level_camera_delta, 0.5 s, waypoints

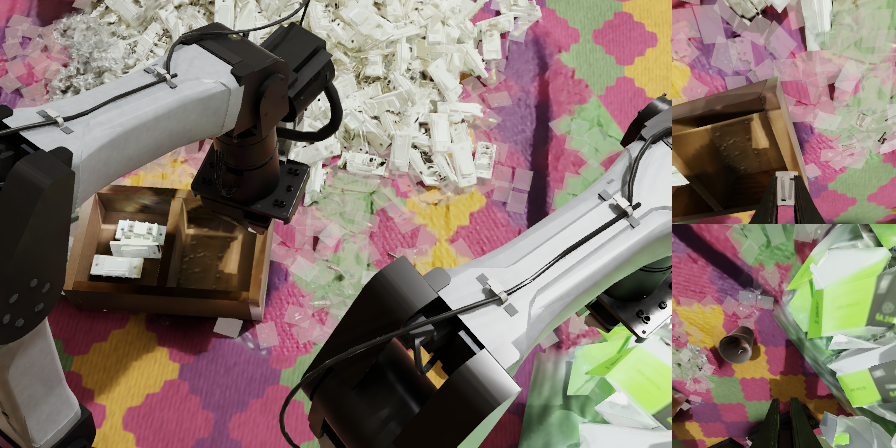R 226 688 279, -2 100 -1, 62 0 -78, 9. L -84 780 418, -1 100 -3, 95 0 -33, 13. Camera 870, 0 88 47, 100 0 0

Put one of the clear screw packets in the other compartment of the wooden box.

R500500500500500500499 L443512504502505499487
